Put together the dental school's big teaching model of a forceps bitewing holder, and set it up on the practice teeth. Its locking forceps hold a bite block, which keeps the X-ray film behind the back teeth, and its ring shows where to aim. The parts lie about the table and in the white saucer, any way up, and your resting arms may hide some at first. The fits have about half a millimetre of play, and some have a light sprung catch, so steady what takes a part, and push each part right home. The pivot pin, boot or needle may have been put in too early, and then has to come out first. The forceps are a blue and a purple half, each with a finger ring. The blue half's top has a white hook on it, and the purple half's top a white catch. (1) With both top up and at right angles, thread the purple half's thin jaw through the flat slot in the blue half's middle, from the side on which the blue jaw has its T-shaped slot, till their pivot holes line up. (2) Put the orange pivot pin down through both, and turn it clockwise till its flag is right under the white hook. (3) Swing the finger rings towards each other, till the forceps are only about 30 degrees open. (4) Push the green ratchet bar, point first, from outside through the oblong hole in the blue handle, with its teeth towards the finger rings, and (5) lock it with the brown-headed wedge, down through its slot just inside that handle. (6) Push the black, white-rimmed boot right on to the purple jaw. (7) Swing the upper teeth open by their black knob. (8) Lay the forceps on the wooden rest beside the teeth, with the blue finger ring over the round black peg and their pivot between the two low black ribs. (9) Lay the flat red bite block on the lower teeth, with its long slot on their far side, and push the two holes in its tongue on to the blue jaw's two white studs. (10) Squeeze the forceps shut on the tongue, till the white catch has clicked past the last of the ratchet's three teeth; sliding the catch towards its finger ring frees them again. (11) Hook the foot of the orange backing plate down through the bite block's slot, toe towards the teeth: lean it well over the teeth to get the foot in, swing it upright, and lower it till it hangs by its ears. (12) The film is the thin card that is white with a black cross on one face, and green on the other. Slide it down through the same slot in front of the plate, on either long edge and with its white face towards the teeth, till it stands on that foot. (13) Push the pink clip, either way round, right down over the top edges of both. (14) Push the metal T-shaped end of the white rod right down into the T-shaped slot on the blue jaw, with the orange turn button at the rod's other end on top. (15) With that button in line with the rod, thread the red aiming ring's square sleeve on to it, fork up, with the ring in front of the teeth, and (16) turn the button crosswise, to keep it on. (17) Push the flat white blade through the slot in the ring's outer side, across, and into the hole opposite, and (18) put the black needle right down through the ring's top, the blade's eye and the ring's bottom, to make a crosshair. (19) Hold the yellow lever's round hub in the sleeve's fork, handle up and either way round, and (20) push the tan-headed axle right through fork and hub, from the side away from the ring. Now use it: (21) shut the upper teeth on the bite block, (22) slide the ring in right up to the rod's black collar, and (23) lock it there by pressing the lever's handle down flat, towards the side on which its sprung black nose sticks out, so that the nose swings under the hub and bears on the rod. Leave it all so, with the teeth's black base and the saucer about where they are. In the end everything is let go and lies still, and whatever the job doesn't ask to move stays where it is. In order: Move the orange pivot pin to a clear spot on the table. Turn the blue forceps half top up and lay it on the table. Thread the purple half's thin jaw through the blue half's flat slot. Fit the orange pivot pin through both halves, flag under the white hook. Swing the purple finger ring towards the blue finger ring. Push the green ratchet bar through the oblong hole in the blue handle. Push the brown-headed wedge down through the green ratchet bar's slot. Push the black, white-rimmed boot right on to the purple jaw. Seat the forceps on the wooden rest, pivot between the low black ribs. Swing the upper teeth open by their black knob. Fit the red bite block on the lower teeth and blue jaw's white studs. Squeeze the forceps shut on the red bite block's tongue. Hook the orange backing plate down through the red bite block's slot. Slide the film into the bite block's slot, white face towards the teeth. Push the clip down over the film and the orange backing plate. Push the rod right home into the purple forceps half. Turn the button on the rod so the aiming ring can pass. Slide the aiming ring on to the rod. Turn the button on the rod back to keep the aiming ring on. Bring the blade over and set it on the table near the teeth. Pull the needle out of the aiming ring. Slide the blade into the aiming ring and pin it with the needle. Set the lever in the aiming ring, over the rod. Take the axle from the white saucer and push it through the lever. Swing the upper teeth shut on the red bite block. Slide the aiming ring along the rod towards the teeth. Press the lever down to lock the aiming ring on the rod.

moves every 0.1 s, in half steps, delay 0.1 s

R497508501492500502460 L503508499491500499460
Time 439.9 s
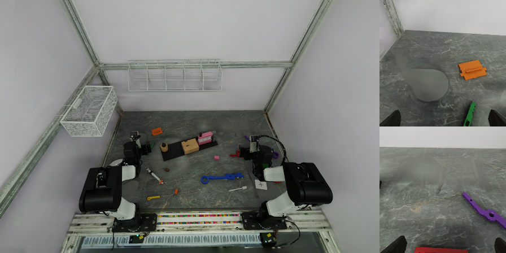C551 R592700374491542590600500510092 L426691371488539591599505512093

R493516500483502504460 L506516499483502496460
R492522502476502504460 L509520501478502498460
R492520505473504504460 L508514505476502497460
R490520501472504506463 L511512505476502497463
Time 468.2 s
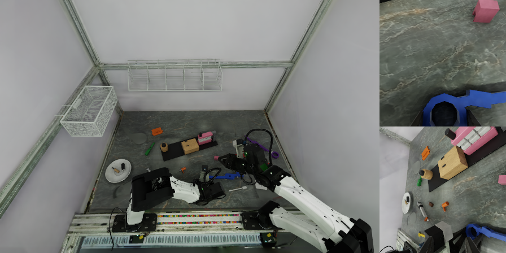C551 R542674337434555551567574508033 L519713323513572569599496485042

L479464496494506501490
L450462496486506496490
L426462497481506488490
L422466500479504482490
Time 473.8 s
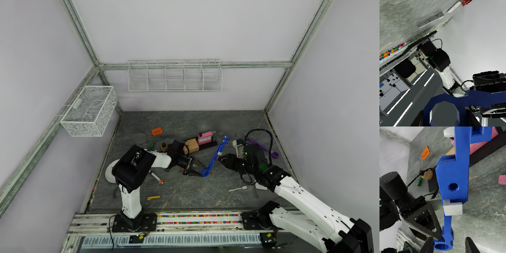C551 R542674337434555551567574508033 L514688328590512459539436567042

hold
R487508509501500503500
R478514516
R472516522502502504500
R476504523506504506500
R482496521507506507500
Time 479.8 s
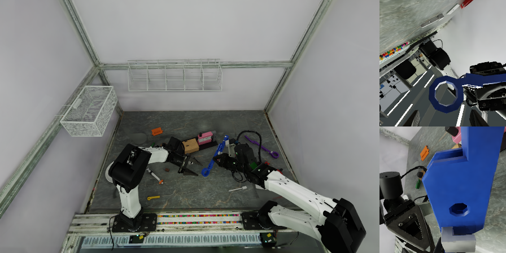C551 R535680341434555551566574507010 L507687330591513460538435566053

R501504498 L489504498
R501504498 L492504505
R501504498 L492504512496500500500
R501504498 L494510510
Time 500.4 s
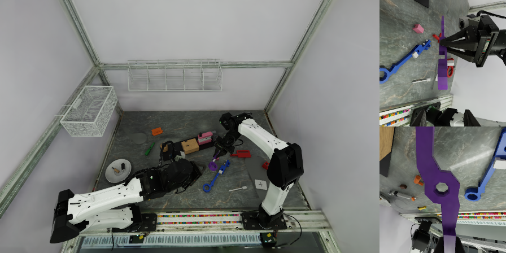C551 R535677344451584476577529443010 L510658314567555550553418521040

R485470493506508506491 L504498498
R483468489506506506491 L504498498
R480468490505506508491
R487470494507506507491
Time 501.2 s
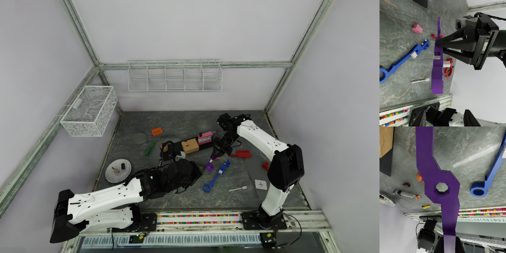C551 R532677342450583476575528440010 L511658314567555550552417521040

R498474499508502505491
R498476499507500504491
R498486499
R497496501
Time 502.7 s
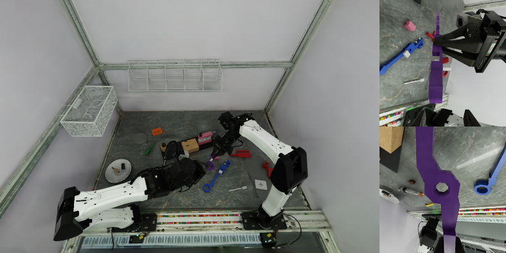C551 R532673342447583480574532441010 L515658315570552550549415520040

L504528512501500506500
L503528514501500506500
L503528514501500506500
L503528514501500506500
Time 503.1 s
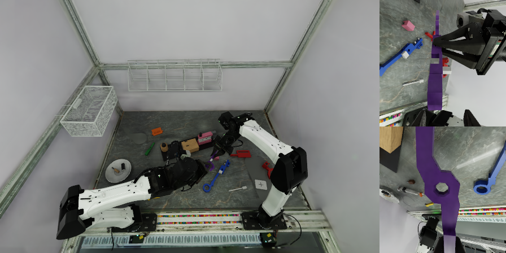C551 R532673342448583480574532441010 L517659317570551550549415519040

L503530514500500507500
L501530513500498507500
L500530514500498507500
L498526511500498507500
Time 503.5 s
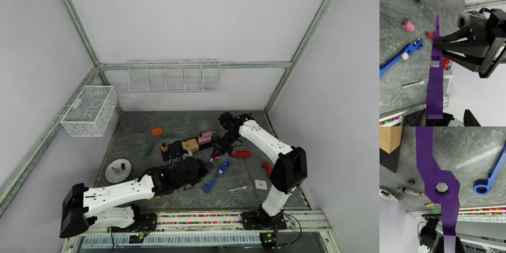C551 R532673342448583479574532440010 L518661317569552550550415520040

L495522508501498506500
L493518507
L493516507
L491518506501500506500
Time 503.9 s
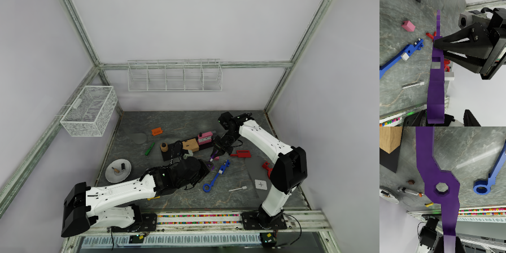C551 R532673342448583479574532440010 L519662318569552550550415520040

L491520506501500506500
L491518506501500506500
L494512501
L497504501
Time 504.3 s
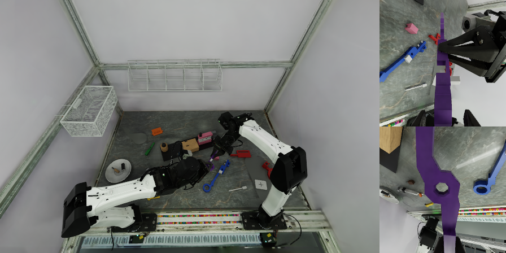C551 R532673342448583479574532440010 L518664319568554550551416520040

hold
hold
hold
hold
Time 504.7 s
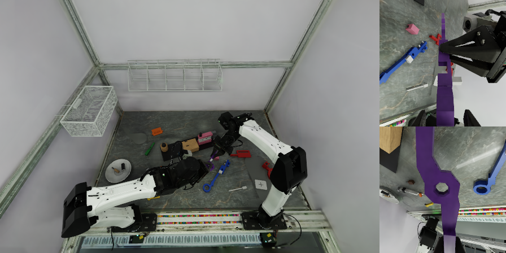C551 R532673342448583479574532440010 L518664319568554550552417519040

hold
L500500500500498500467
L500500500500498500467
L500500500500500500484
L500500500500498500492
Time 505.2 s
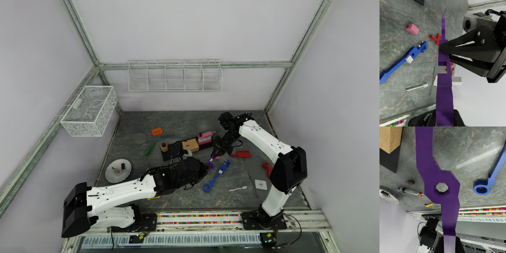C551 R532673342448583479574532440010 L518664319568554550552417519016

L500500500500500500492
L500500500500500500492
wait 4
R502500501500500500514
R500500500500500500512
R500500500500500500510
hold
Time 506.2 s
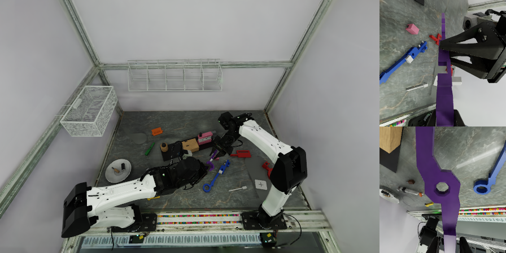C551 R532673342447582479574532440021 L518664319568554550552417519016

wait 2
R507494500
R512488500
R519482493495498497500
R523478486493496496500
R528466504498498499500
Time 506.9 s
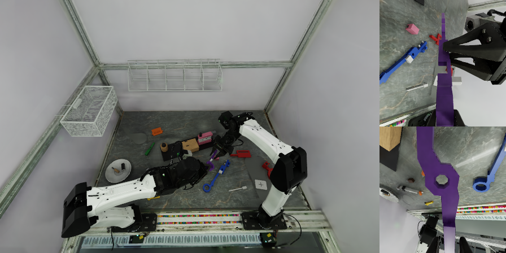C551 R532671341448583478574531440021 L518664319568554550552417519016

R532456521502500501500
R525466521
R516484508
R510500492
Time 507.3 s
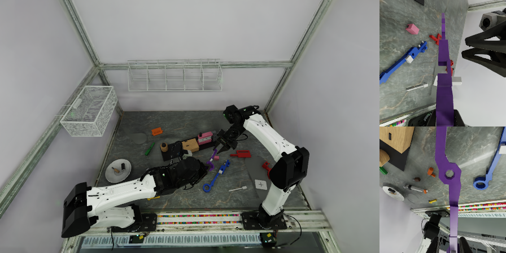C551 R536664345447582481573533440021 L518664319568554550552417519016

R507504493
R503504495
R502502497
R503502499
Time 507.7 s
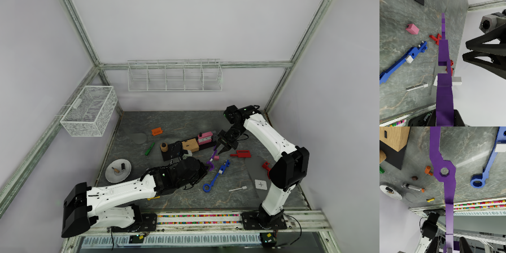C551 R536665344448582479574532441021 L518664319568554550552417519016

hold
R514500490507494500528
R525498480516488501528
R536494471523482501515
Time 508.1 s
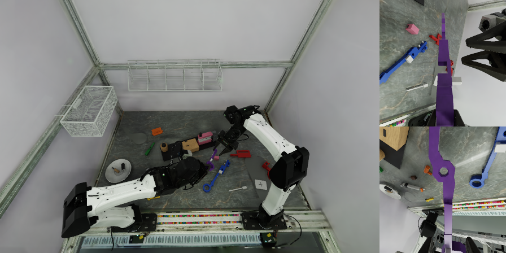C551 R537666343448582477576531442048 L518664319568554550552417519016

R540482471532478502500
R543486478544474502500
R547502483547470501500
R547518490549468501500
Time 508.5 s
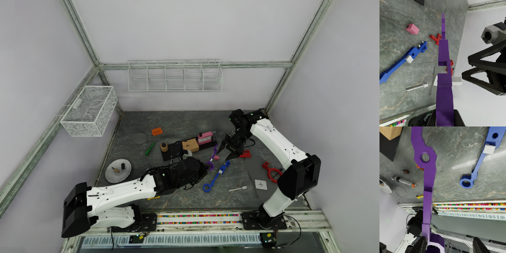C551 R544665336449584482581539456049 L518664319568554550552417519016

R546524499552464500500
R542528505555462500500
R538528510557462501500
R536528514557462501500
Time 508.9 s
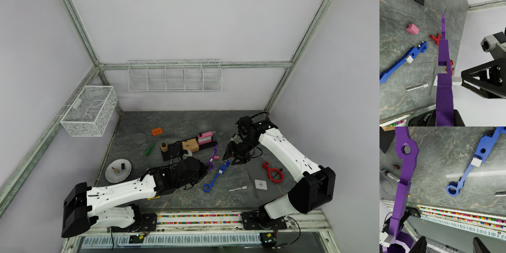C551 R551671333451586489586546478049 L518664319568554550552417519016

R534528517557462501500
R532530521559462500500
R531530522559460500500
R532530525559460500500
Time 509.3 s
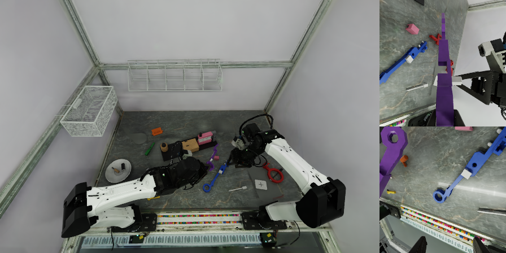C551 R557678331451587498587549503049 L518664319568554550552417519016

R529528528559460500500
R528530530559460500500
R526530531559460500500
R522528533561460501500
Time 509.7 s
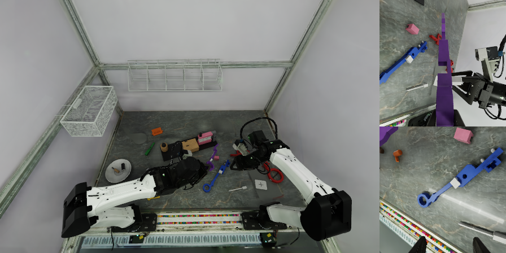C551 R562685332450586507584546529049 L518664319568554550552417519016

R519526534560460503500
R517526537560458503500
R516524539562458504500
R512524541562458504500
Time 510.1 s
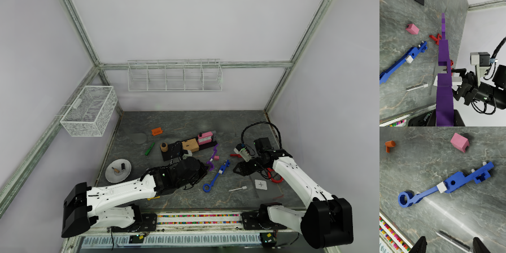C551 R567693334447584515576538552049 L518664319568554550552417519016

R511522543563458502500
R509520546563458502500
R509522549563458502500
R509528549556464502500
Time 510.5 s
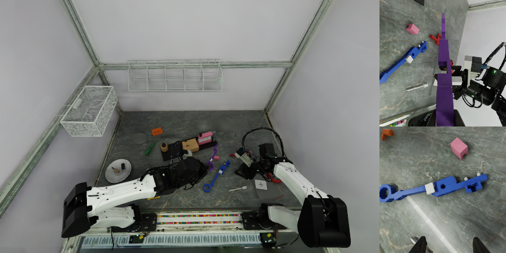C551 R570699337443579524565525572049 L518664319568554550552417519016

R507528545548468502500
R503516540539476502500
R495506542534480503500
R489500543529484502500
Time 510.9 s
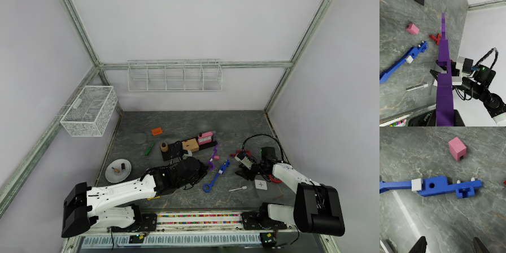C551 R572705341440575527555515582049 L518664319568554550552417519016

R489500540524488503500
R489498536521492504500
R491496532519492503500
R491492525517494504500
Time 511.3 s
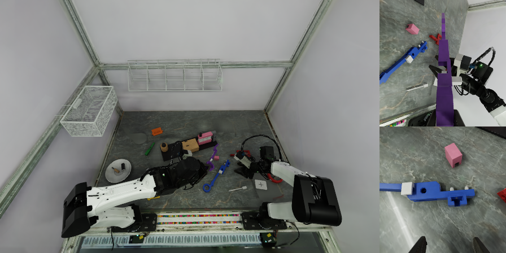C551 R571707345438573529552510585049 L518664319568554550552417519016

R490496522512494503500
R490496522512494503500
R488498523512494503500
R489492521512494503500
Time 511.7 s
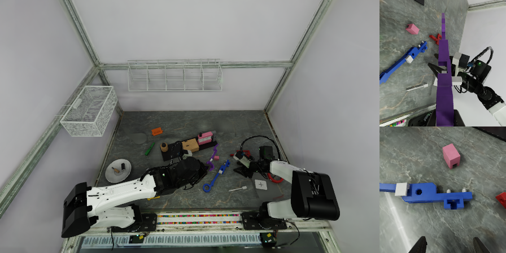C551 R571709347438573529550509586049 L518664319568554550552417519016

R490488520512496503500
R492486516511498502500
R492486516509498504500
R493486515509498504500
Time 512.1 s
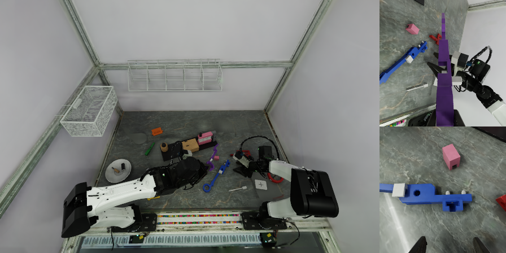C551 R571709347437572529549508587049 L518664319568554550552417519016

R493486515509498504500
R494488513508498503500
R496490509
R498492506
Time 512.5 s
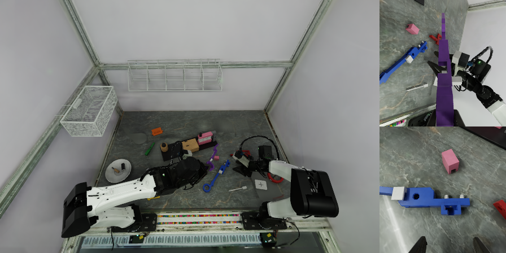C551 R570708349436571530548506587049 L518664319568554550552417519016

R500494504
R501496503
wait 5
R495506511503502499500
R488510523506504499500
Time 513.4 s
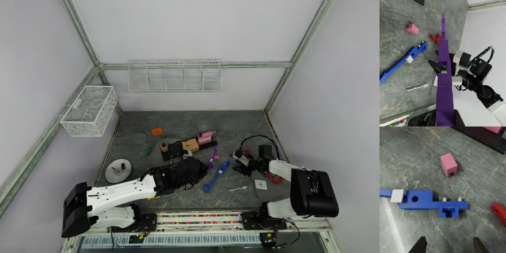C551 R570708349436570531548505588049 L518664319568554550552417519016

R484518521
R485528512498502499500
R494532506495504497500
R496534502495504497500
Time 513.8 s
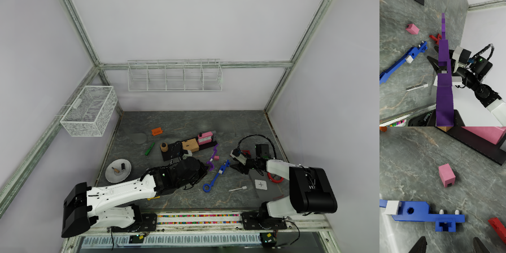C551 R566708352434568532546503589049 L518664319568554550552417519016

R496530502496504495500
R497530501496506495500
R497532501496506495500
R498534499494506494500
